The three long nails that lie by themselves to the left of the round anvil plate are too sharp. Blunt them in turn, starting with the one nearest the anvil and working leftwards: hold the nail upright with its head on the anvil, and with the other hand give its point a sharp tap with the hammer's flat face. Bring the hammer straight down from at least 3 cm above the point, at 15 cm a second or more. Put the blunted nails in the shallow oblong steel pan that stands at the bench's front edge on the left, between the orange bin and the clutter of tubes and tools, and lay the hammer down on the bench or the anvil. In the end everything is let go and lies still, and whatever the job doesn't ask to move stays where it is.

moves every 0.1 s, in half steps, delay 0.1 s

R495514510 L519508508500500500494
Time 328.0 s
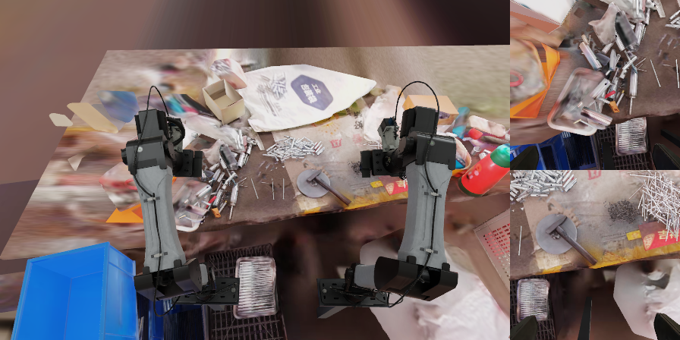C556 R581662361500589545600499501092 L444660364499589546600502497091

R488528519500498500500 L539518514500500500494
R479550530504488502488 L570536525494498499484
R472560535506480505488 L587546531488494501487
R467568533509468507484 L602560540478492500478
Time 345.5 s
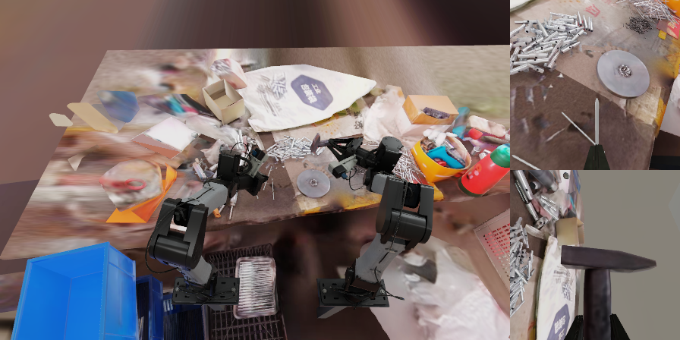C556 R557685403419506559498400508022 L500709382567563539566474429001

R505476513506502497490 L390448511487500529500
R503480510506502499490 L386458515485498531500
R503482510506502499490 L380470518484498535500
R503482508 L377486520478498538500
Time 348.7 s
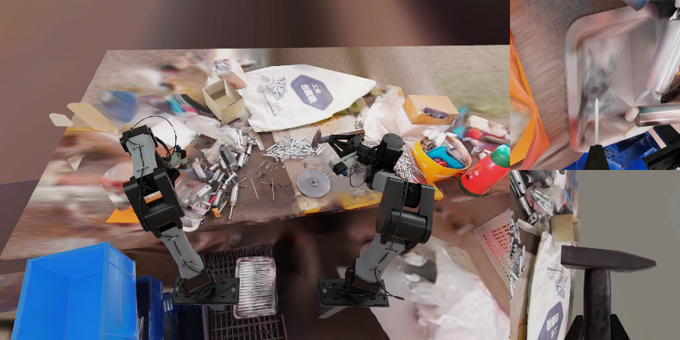C556 R558682404420505560497400505022 L422709372514598489587482454001

L498508502
L498506502
L498506502
L498506502
L498506502
L498508502
L500506502
L502504500
hold
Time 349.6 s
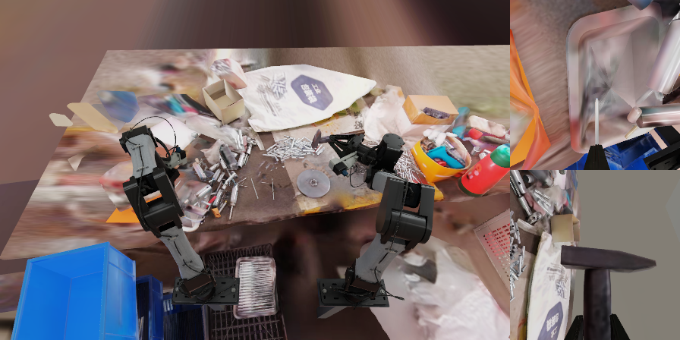C556 R558682404420505560497400505022 L422710372514598490587482454001

hold
L504516500
L506530497
L511554491
L515568489
L517574488
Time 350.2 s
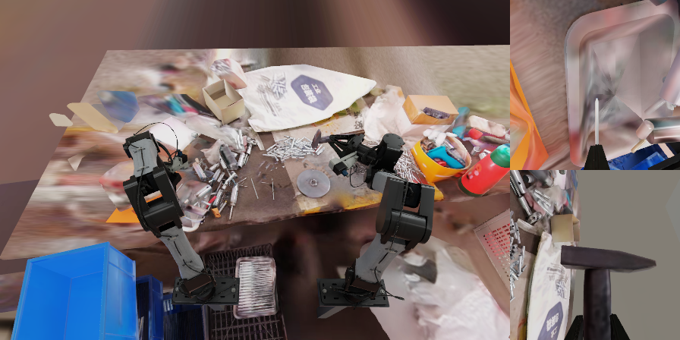C556 R558682404420505560497400505022 L422719371514598490587483454001

L521572490
L519558492
L519548494
L518530498
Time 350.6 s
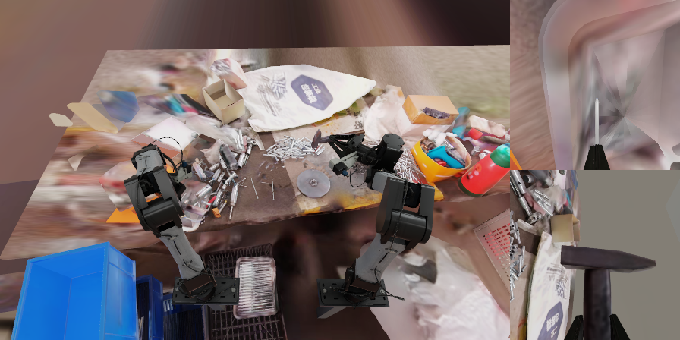C556 R558681404420505560497400505022 L423730369514598490587483454001

L516518502
L514508503500498498514
L512504505500498498511
L512502503498498498506
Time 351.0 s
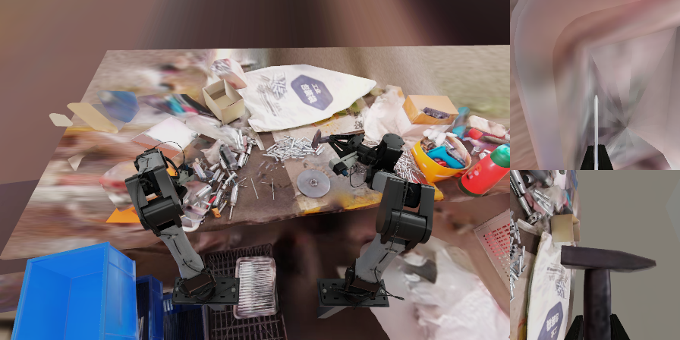C556 R558681404420505560497400505022 L424732369514598490587482454013

L512502505
L512502505
L509500507
L509498507
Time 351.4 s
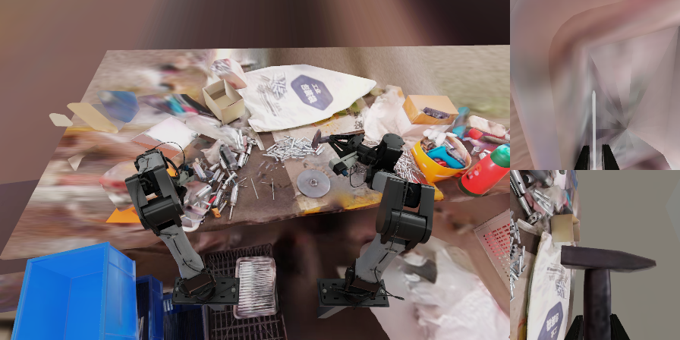C556 R558681404420505560497400505022 L424733368515598489587482454012

L509498507
L507476509
L503454510
L496412520
L485378533510498503500
L496352538514498503500
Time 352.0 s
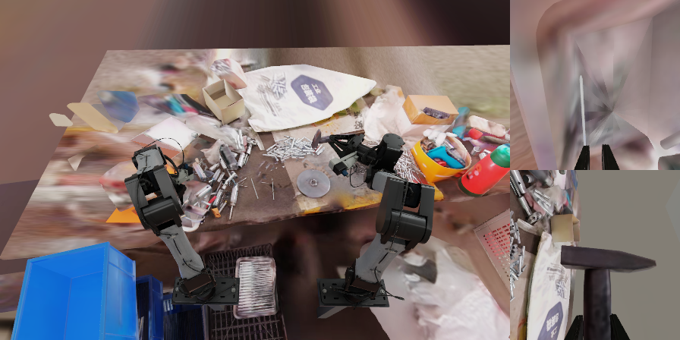C556 R558681404420505560497400505022 L424724368517597484586477455012

L509336535516498506500
L565372537516496506500
L617414540517492508500
L659452536513478509500
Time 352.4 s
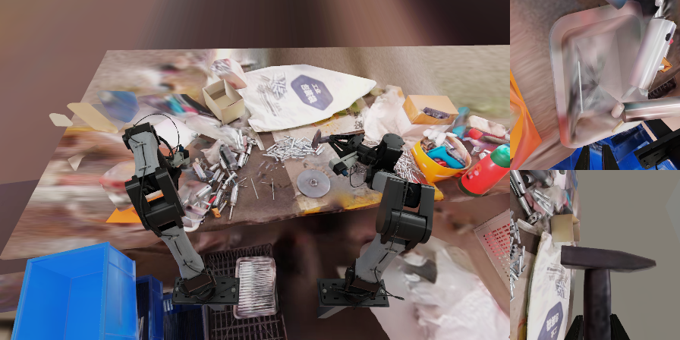C556 R558681404420505560497400505022 L431705373514598487586481453012

L666468529509462509500
L660478524507448511508
L656482526507442511508
L656482526507440513507
